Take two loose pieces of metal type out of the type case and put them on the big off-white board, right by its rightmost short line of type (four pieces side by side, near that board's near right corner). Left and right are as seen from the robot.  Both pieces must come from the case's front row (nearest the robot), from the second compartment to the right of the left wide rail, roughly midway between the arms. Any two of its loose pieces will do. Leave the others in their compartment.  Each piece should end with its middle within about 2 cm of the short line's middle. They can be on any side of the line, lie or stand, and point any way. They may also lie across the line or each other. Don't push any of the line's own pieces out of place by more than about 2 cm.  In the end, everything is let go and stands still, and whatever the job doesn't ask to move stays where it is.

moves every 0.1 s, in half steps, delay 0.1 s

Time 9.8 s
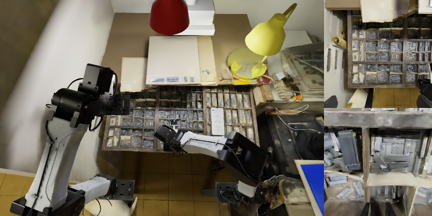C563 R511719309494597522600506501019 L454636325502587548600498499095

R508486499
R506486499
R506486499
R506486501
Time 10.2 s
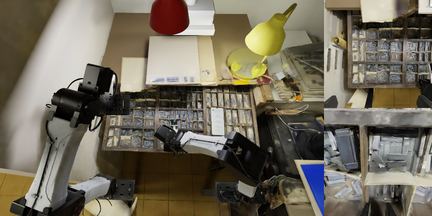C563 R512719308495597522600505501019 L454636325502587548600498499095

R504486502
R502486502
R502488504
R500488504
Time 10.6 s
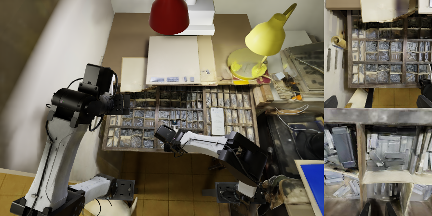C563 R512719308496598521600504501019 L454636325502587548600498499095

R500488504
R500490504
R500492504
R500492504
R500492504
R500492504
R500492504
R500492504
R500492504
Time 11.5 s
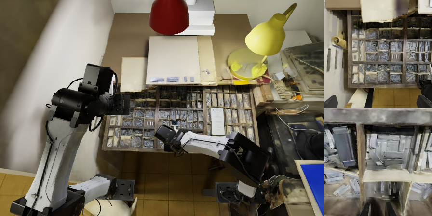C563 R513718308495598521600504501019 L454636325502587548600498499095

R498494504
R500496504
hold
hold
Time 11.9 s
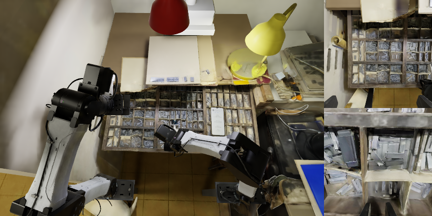C563 R512717308495597522600505501019 L454636325502587548600498499095

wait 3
R500510502
R500518504
R500526504
R501534506
R502540504
R506546499
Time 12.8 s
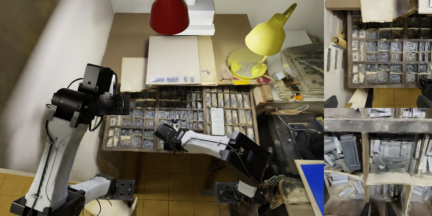C563 R511717310494597523600506500019 L454636325502587548600498499095

R510544497497500494500
R512540495497500494500
R512536495497500494500
R512536495497500494500
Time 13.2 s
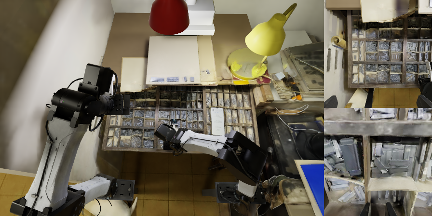C563 R511719310493597523600507500019 L454636325502587548600498499095

R512536495497500494500
R512536495497500494500
R512536495497500494500
R512536495497500494500
R512536495497500494500
R512536495497500494500
R512536495497500494500
R511536493497500494500
R512536495497500494500
R512536495497500494500
R512536495497500494500
R512536495497500494500
R512536495497500494500
R512536495497500494500
R512536495497500494500
R512536495497500494500
R512536495497500494500
R512536495497500494500
R512536495497500494500
R512536495497500494500
R512536495497500494500
R512536495497500494500
R512536495497500494500
R512536495497500494500
R512536495497500494500
R512536495497500494500
R512536495497500494500
R512536495497500494500
R512536495497500494500
R512536495497500494500
R512536495497500494500
R512536495497500494500
R512536495497500494500
R512536495497500494500
R512536495497500494500
R512536495497500494500
R513524493497500494500
R513512491497500494500
R515506488497500494500
R517498486497500494500
R516498484
R518496482
R514496482
R511496487
R509496489
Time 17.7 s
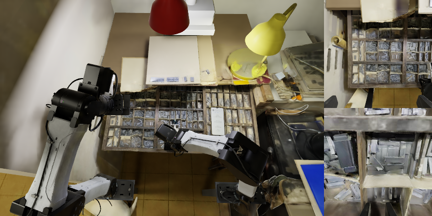C563 R512719309494597522600506500019 L454636325502587548600498499095

R509498491
R509498489
R509498489
R509498489
R509498491
R507498491
R507496493
R505496493
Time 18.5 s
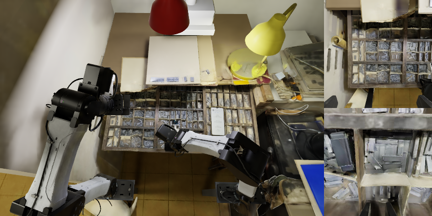C563 R513718309495597522600505500019 L454636325502587548600498499095

R505496493
R506498495
R506498495
R505498493
R505498493
R505498493
R506498495
R505498493
R504498496
R504500496
R504500496
R502500496
R502500496
R502500496
R502500496
R502498496
R502500496
R502498496
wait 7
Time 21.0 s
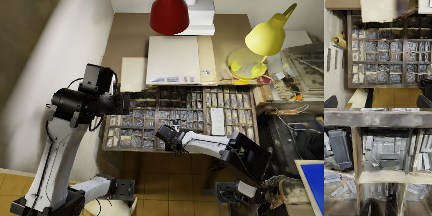C563 R514718308496597522600504500018 L454636325502587548600498499095

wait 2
R500504500
R498508500
R498512502
R496516504
R494520505
R494524505
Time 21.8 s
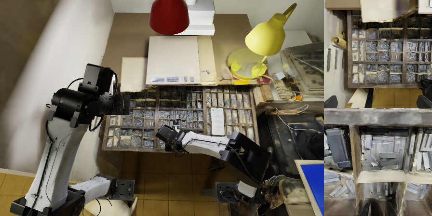C563 R514719308495597522600505500018 L454636325502587548600498499095

R494528505
R496532504
R496532504
R496532504
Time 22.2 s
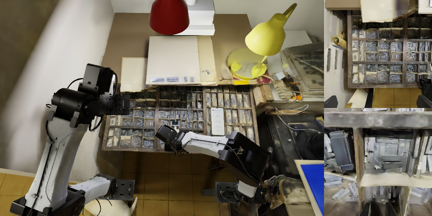C563 R513720309495597523600505500018 L454636325502587548600498499095

R496528504
R497526506
R496522504
R498520504
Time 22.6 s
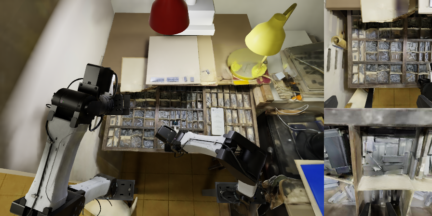C563 R513721309495597523600505500018 L454636325502587548600498499095

R498518504
R498518504
R498518504
R498518504
R498518504
R498518504
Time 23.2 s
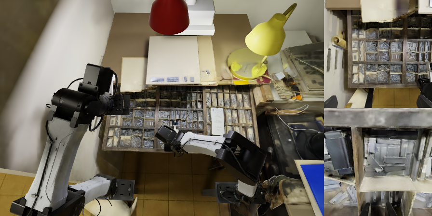C563 R513722309495597523600505500018 L454636325502587548600498499095

R498516504
R496506504
R494500505
R494498503
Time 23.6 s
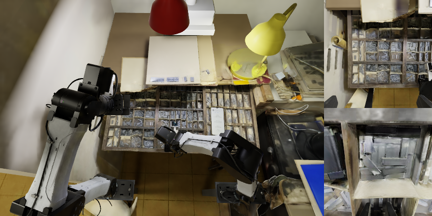C563 R513724309496597522600504500018 L454636325502587548600498499095

R494498503
R494498503
R496498504
R496498504
R494498503
R494498503
R494498503
R494498503
R494498505
R495498507
R495500509
R495500507500498504500
R497500506
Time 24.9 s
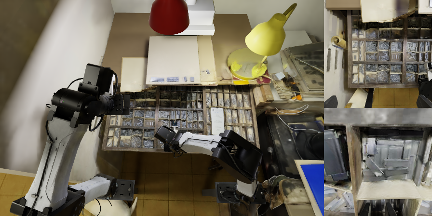C563 R512724309496597522600504500018 L454636325502587548600498499095

R498500504
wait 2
R502502502500498500500
R504504500
R504504500
R504504500
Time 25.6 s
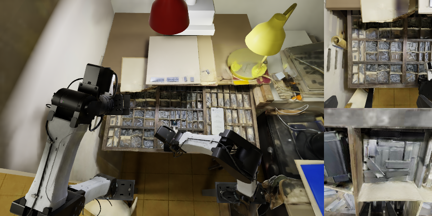C563 R512724310495597523600505500018 L454636325502587548600498499095

R504504500
R504504500
R504504500
R504504500
R504502500
R504502498
R504500498
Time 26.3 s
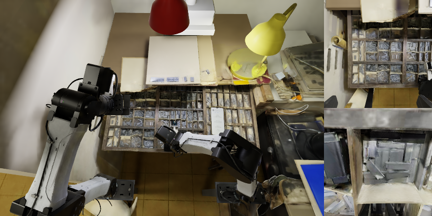C563 R512724310495597523600505501018 L454636325502587548600498499095

R504500498
R504500498
R504500498
R504500498
R504502498
R502504498
R502504498
R502506498
R502506498
R502508498
R502506500
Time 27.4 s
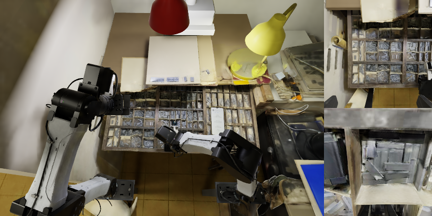C563 R512724310495597523600505501018 L454636325502587548600498499095

R502506498
R502506498
R502506498
R502506498
R502506498
R502506498
R502506498
R502504498
hold
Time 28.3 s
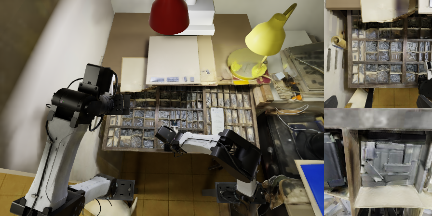C563 R513725310495597523600505501018 L454636325502587548600498499095

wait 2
R498500500
R498500500498500500495
R498500500498500500495
R496498500498500500494
R496500498498500500495
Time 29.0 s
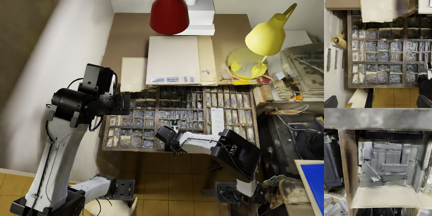C563 R513725310496597523600504501014 L454636325502587548600498499095

R494498499498500502495
R490498499498500502495
R490498499498500502495
R488498499498500504495
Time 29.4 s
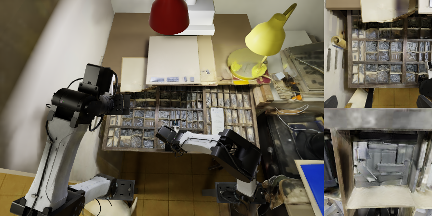C563 R514725310497597523600503500006 L454636325502587548600498499095

R488498499498500504495
R488498499498500504495
R488498499498500504507
R488498499
R488498499
R488498499
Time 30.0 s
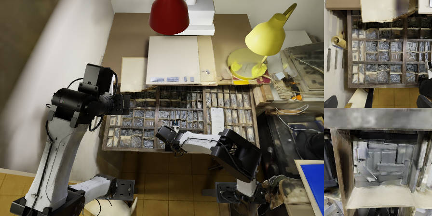C563 R514725310497597523600503500006 L454636325502587548600498499095

R488498499
R488498499
R488498499
R492498501
R492498501
R494498501
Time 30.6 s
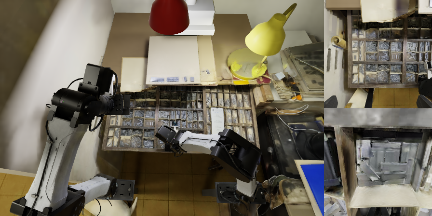C563 R513725310496598522600504500006 L454636325502587548600498499095

R494498503
R496498502
R496498502
R496498502
R496498502
R496498502
R496498502
R496498502
R496498502
R496486502
R496474500
R500452500
R504430498
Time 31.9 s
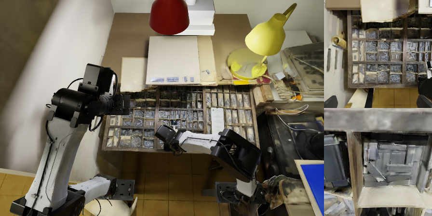C563 R512724310495597522600505501006 L454636325502587548600498499095

R512400499504500500500
R512374501508498503500
R525352507515498504500
R536344516517496504500
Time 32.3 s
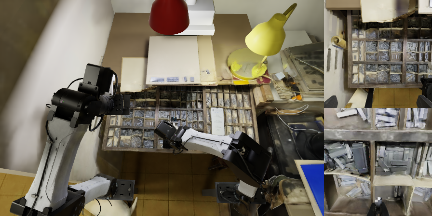C563 R510709311490596525599511501006 L454636325502587548600498499095

R552340535521494504500
R566340549523494504500
R575342562524494501500
R575344562524490501500
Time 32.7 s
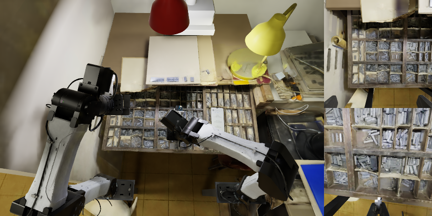C563 R514684319481592534598519503006 L454636325502587548600498499095

R573346559524488501500
R570348555522486502500
R566360555520486502500
R560370556518486502500
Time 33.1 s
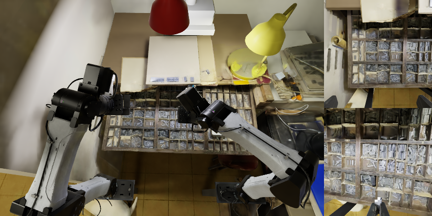C563 R522663331476586545597523506006 L454636325502587548600498499095

R557394558514486500500
R553414561510486499500
R543446564502488496500
R537470562497488492500
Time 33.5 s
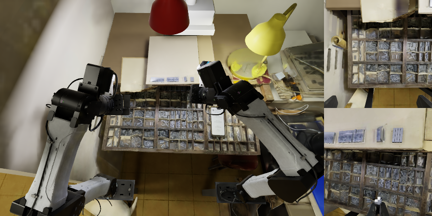C563 R530644344471580553596527510006 L454636325502587548600498499095

R528486553495490492500
R525492544495490492500
R521496530497492494500
R519496524498492496500
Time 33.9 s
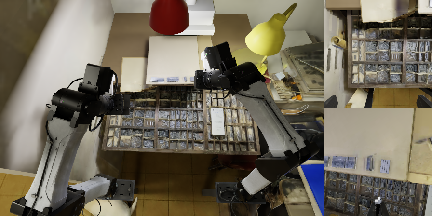C563 R534641356472581552596526511006 L454636325502587548600498499095

R515498512498494496500
R511496507500494496500
R510496499
R508494495
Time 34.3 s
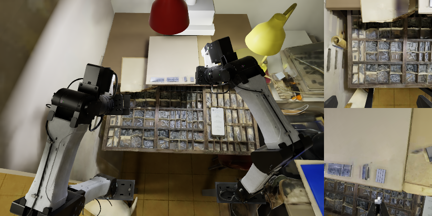C563 R535642359472582550596525513006 L454636325502587548600498499095

R510494495
R510494495
R510494495
R510494495
